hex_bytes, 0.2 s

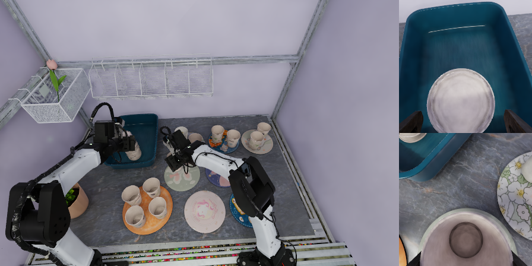R -112 728 465, -38 83 40, 73 0 69, 69. L -349 669 530, 1 68 73, 100 0 -1, 84. Camera 818, 0 76 66, 100 0 0

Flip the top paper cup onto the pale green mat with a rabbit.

7BF7FE84D7F57F07F850E7EC7FE8848017F1801214
